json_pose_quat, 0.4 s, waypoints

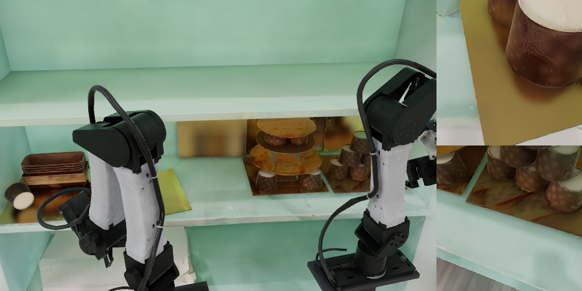R 142 -411 141, 77 14 -62, 17 -98 -1, 91. L 276 317 4, 83 -16 -54, -18 -98 1, 0. Camera -571 253 680, 85 -21 -48, -24 -97 0
{"right": {"position": [0.142, -0.411, 0.141], "rotation": [0.043, -0.896, -0.076, -0.435], "gripper": 0.091}, "left": {"position": [0.276, 0.317, 0.004], "rotation": [0.049, 0.873, -0.077, 0.479], "gripper": 0.000}}

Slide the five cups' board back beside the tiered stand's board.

{"right": {"rotation": [0.044, -0.896, -0.076, -0.435], "gripper": 0.092}, "left": {"position": [0.290, 0.324, 0.005], "rotation": [0.044, 0.874, -0.073, 0.478]}}
